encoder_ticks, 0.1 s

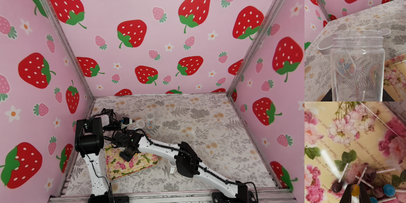R joints 66 156 145 -59 0 7, 245 236 22, 14 30 -94, 85 -52 -4, 13. L joints 6 124 76 -39 73 104, 397 186 91, 12 -95 -28, -96 -3 -29, 54. Camera -104 77 866, 68 0 -74, -3 -100 -2
2800,3821,3695,1371,2053,2132,13,2118,3455,2917,1601,2880,3233,54

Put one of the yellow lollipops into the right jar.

2797,3753,3637,1367,2053,2129,7,2118,3455,2917,1601,2880,3233,14
